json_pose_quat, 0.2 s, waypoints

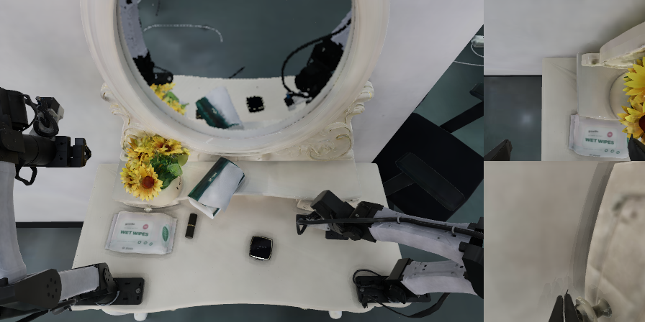R 201 -249 35, 39 -4 -92, 92 -3 40, 0. L 270 438 318, 46 0 -89, 0 -100 0, 92. Camera -91 37 928, 49 -2 -87, -1 -100 1
{"right": {"position": [0.201, -0.249, 0.035], "rotation": [0.154, 0.707, 0.678, 0.132], "gripper": 0.000}, "left": {"position": [0.270, 0.438, 0.318], "rotation": [0.002, 0.972, 0.000, 0.236], "gripper": 0.092}}

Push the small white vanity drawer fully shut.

{"right": {"position": [0.225, -0.239, 0.048], "rotation": [0.156, 0.704, 0.676, 0.153]}}
